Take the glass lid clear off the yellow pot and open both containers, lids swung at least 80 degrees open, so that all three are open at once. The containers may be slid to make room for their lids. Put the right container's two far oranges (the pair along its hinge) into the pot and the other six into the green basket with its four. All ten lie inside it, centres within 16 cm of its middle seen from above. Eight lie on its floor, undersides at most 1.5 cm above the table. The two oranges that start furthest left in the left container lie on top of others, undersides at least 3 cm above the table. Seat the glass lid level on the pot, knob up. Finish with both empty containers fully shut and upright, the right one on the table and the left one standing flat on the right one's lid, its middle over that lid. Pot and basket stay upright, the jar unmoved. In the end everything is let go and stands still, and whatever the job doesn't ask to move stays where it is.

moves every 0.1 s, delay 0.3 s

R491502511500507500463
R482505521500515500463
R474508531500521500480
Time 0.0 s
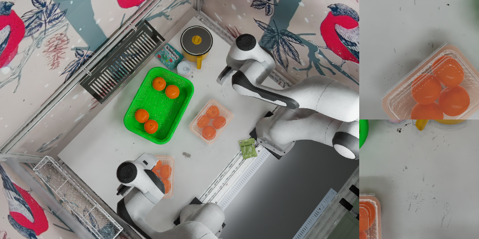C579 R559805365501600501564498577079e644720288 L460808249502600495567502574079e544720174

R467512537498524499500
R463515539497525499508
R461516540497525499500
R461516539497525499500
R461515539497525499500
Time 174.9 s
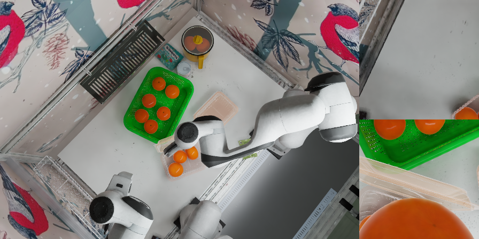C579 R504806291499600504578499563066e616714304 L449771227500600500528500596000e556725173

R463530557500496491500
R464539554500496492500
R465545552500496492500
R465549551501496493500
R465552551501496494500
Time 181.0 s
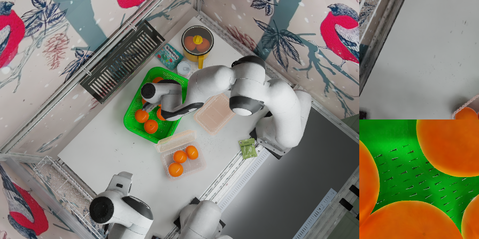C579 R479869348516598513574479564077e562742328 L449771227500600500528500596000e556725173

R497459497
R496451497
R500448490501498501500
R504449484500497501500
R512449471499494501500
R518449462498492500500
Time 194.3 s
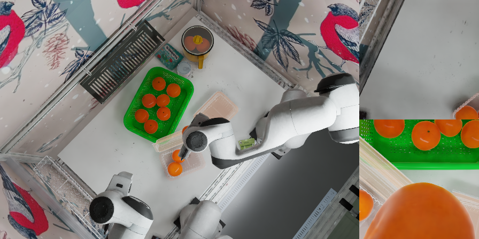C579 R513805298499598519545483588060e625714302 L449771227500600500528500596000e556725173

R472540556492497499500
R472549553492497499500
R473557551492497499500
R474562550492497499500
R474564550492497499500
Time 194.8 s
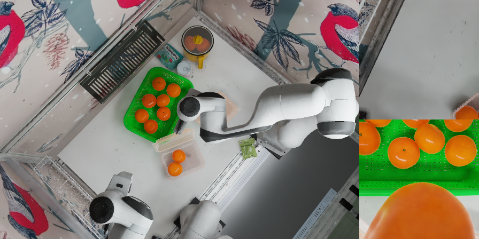C579 R507812321499599512542490590060e617714307 L449771227500600500528500596000e556725173

R474564551492497499500
R474561547493497499500
R475560542494497500500
R478556530496498500500
R482554519497499500500
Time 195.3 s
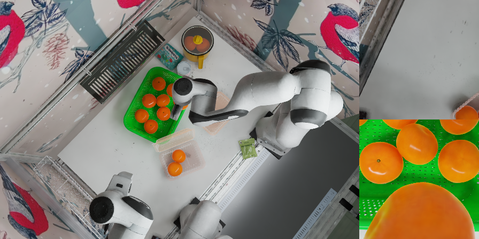C579 R502833338500600504538497592060e600717314 L449771227500600500528500596000e556725173

R485550510
R487548506
R488542506
R489537507
R490532507
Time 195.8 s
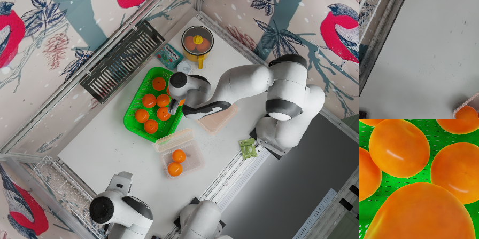C579 R500849344501600501538499593060e586722321 L449771227500600500528500596000e556725173

R490529508
R490527508
R491528508
R492529508
R492530507
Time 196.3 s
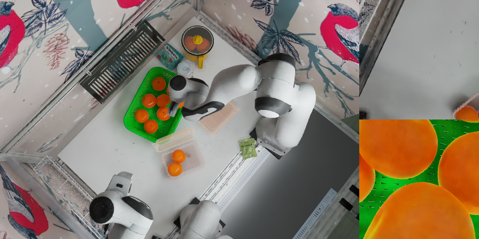C579 R499860344500600499538500593059e579727324 L449771227500600500528500596000e556725173

R493526507
R494521506
R495517506
R495513506
R495512506
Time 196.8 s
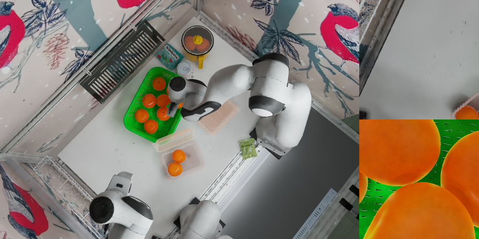C579 R498865344500600499538501592059e575729325 L449771227500600500528500596000e556725173

R495512506
R495511505
R496509504
R497505503
R497501502
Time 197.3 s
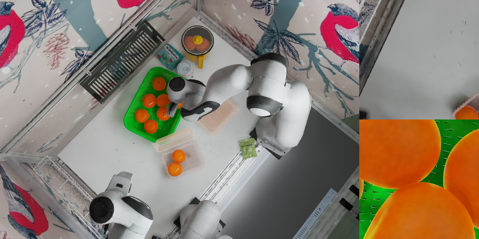C579 R498867345500600500538500593059e573731326 L449771227500600500528500596000e556725173

R498498502
R499497501
R500496501
R500497500
R500497500
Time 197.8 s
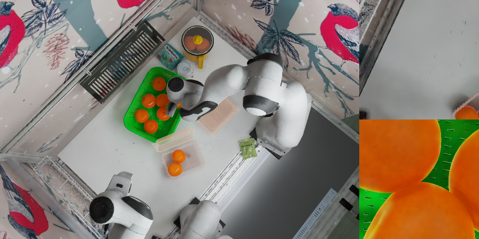C579 R497869345501600500537500593059e571732326 L449771227500600500528500596000e556725173

R501497500
R501497500
R501497500
R501497500
R501497500
R501497500
R501498500
R502498499
R502499499
R502499499
R502500499
R503500499
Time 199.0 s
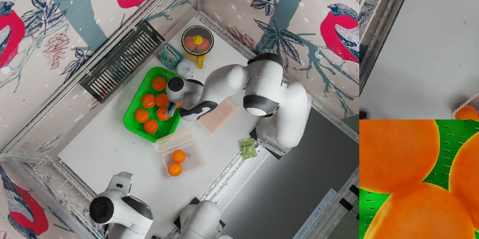C579 R496868346500600500537500593059e572732326 L449771227500600500528500596000e556725173

R503500499500500500519
R502500499500500500519
R502500499500500500512
R502501499
R502502499
R501502499
hold
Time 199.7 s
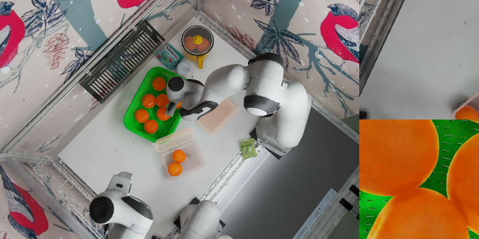C579 R497868346500600500537500593079e572732326 L449771227500600500528500596000e556725173

hold
R499486500
R499472500
R500459500
R502450499
R504446489499502499500
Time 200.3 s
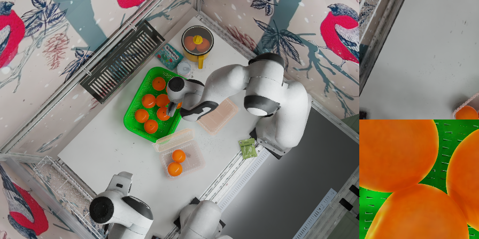C579 R496867346499600500537500593078e574730325 L449771227500600500528500596000e556725173

R506445480499504498500
R508445464499509498500
R508446451499513498500
R509445442499516498500
R509445439499517498500
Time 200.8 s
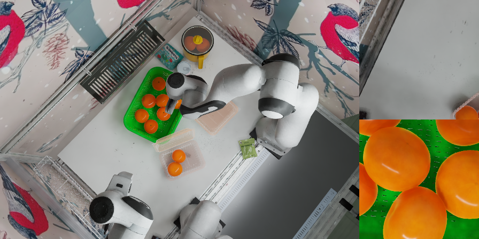C579 R496850345499600502537498593078e583724321 L449771227500600500528500596000e556725173

R510445440498517499500
R510445443498518499500
R510446444498518499500
R510446444499518498500
R509452441499517498500
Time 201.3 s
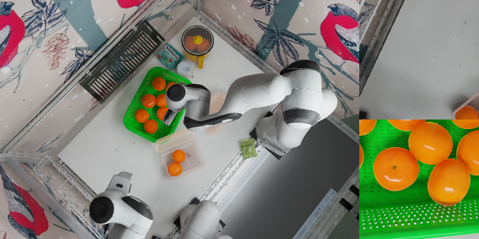C579 R498830326501600503552497585078e598717313 L449771227500600500528500596000e556725173

R507458437498517498500
R506471432498517498500
R505482428498517498500
R505497426498517497500
R505508426498517497500
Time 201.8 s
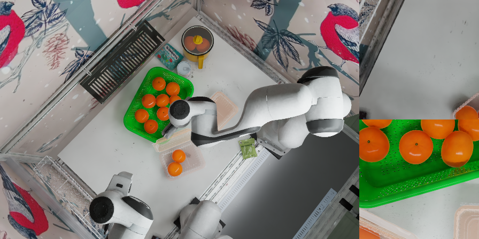C579 R502812306501600504567496574078e611714307 L449771227500600500528500596000e556725173

R505521429498517497500
R503533432497517496500
R501545435497517496500
R499553437497518497500
R498558438498517497500
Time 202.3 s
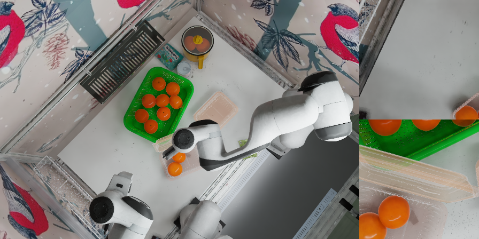C579 R506811281502600506580495560078e613714303 L449771227500600500528500596000e556725173

R498558439499517497500
R497542455499512497500
R494525470498508498500
R490510484498505499500
R489501491499503500500
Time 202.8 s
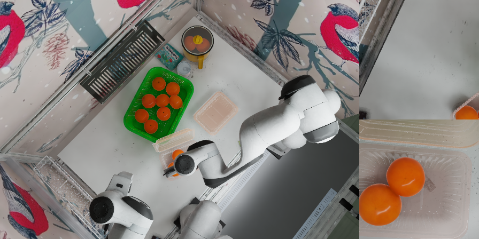C579 R510830259505600505590493542078e601716301 L449771227500600500528500596000e556725173

R490499493
R492500494
R494502494
R496504495
R498504496
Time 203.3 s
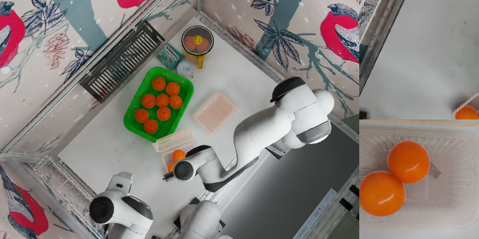C579 R509832256505600503591494540078e596718301 L449771227500600500528500596000e556725173

R499503498
hold
R501498501
R502497502
R502497502
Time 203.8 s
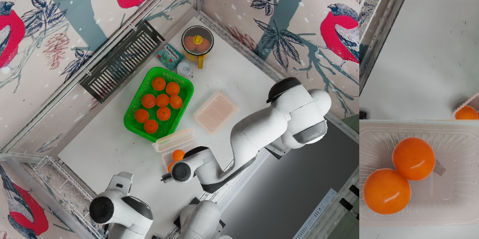C579 R507833254506600503592493539078e593719301 L449771227500600500528500596000e556725173

R502498502
R502498502
R502498501
R502498501
R502498501
R502498501
R501498502
R501498501
R502499501
R502500501
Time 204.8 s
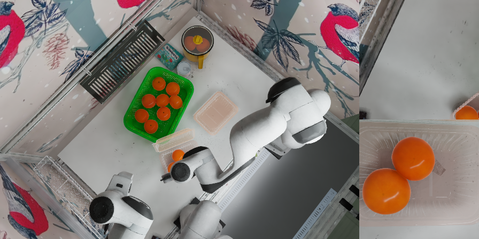C579 R507833254507600503592493539078e593719301 L449771227500600500528500596000e556725173

R502501501
R502501501
hold
hold
hold
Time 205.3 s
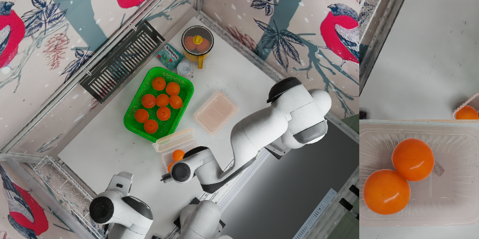C579 R507833254506600503592493539078e593719301 L449771227500600500528500596000e556725173

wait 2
R494511515499498501500
R488522531498496503500
R483533545497493504500
R480540553497492505500
R481544546497493504500
R483546535497493503500
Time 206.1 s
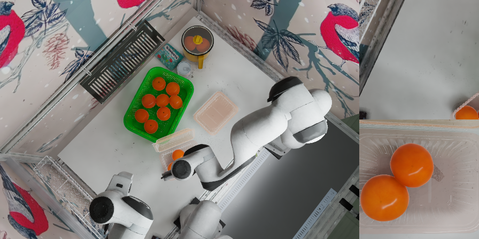C579 R506836261504600503591495541078e592719302 L449771227500600500528500596000e556725173

R487546518498495501500
R490546506498497500500
R492545498
R493545496
R493542495
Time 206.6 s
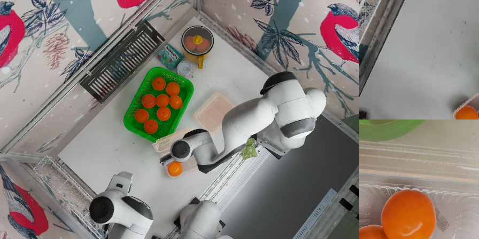C579 R502847275500600502588499547078e587721306 L449771227500600500528500596000e556725173

R493539495
R492535495
R491532495
R490530496
R489530496
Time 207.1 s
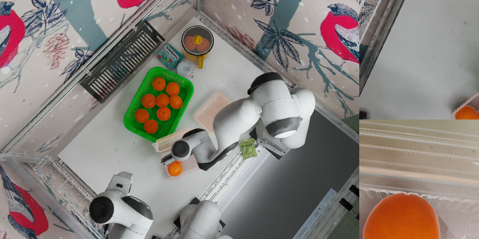C579 R503860275501600501587499549078e578726307 L449771227500600500528500596000e556725173

R489530496
R489531496
R490526496
R490520496
R491516497
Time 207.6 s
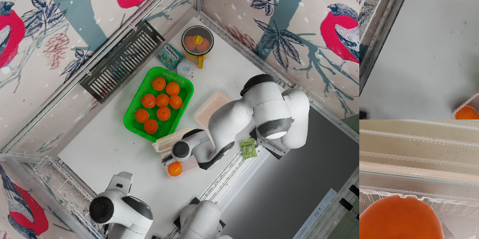C579 R503868275501600500587499549078e572730306 L449771227500600500528500596000e556725173

R492514498
R492513499
R492513499
R493512498
R494509498
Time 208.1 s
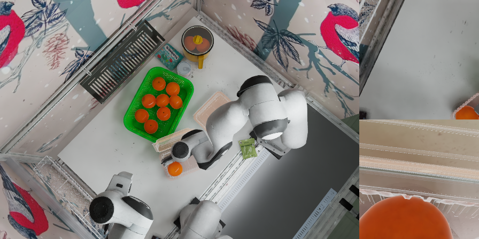C579 R502870275500600500587500549078e569732306 L449771227500600500528500596000e556725173

R496504498
R498500499
R499496500
R501495500
R502496501
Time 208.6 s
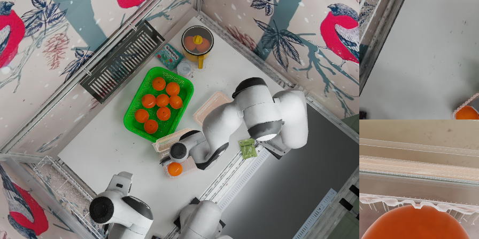C579 R501874274501600500588499548078e566734305 L449771227500600500528500596000e556725173

R502496501
R502496501
R502496501
R502496501
R503497501
R503498501
R504499501
R504499501
